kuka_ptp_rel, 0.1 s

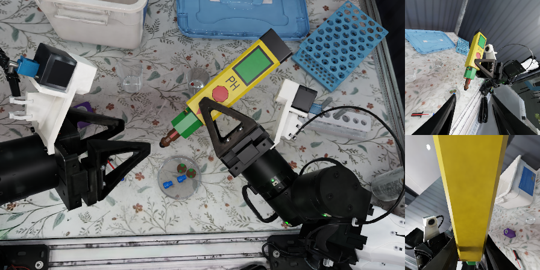R joints 63 47 12 47 20 58, 192 -62 279, 73 66 19, 42 -22 -88, 35. L joints -61 46 52 -29 4 -31, 135 43 310, 39 -84 -37, -68 -54 50, 57. Camera -1 3 694, 34 -12 -93, -4 -99 11

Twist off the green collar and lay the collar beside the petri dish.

R: PTP_REL {A1 1.47, A2 2.16, A3 -0.02, A4 2.69, A5 2.78, A6 3.16}
R: GRIP(0.0)
L: PTP_REL {A1 0.03, A2 -0.04, A3 -0.10, A4 0.08, A5 0.12, A6 0.07}
L: GRIP(57.3)
